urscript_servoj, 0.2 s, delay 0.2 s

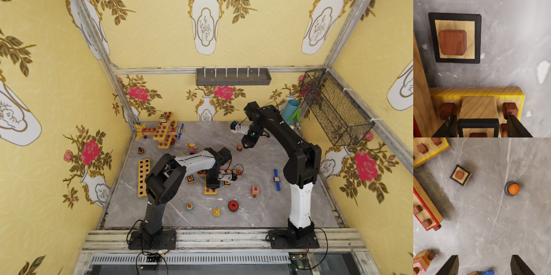R joints 19 120 120 -79 -5 -40, 412 -144 180, 14 13 -98, 86 -50 5, 47. L joints -46 115 81 -55 2 47, 254 34 42, -2 -3 -100, -100 5 2, 47. Camera -141 58 882, 65 1 -76, 0 -100 -2
servoj([0.3386, 2.0989, 2.0872, -1.3826, -0.0821, -0.6992]) # right
rq_move(119) # right
servoj([-0.8087, 2.0057, 1.4072, -0.9570, 0.0346, 0.8193]) # left
rq_move(119) # left

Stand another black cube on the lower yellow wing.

servoj([-0.8026, 1.9503, 1.5220, -1.1175, 0.0133, 0.8195]) # left
rq_move(72) # left
